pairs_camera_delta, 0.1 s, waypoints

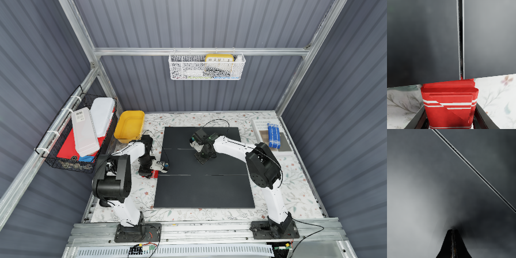R 48 170 963, -17 46 87, 74 -52 42, 0. L -241 239 921, -3 67 74, -7 74 -67, 51. Camera 887, 1 -63 -78

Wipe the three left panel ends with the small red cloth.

R: position x=+16 y=+25 z=+3 rotation rx=-4.2 ry=+2.9 rz=-2.4 | L: position x=+5 y=+10 z=-8 rotation rx=+3.2 ry=-0.1 rz=+0.0 grip=-7
